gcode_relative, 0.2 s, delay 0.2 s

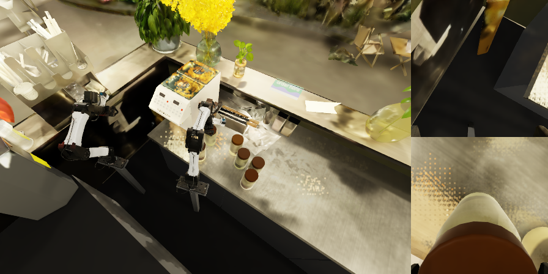R 373 -328 171, 5 -20 -98, -97 -25 0, 94. L 238 349 282, 59 5 -80, 15 -99 5, 94. Camera -357 -505 1226, 52 16 -84, 29 -96 0

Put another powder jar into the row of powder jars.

T1 G91 G1 X-0.1 Y0.1 Z-0.5 A0.0 B0.0 C0.0 S91.1
T2 G91 G1 X0.0 Y0.0 Z0.0 A0.0 B0.0 C0.0 S94.6
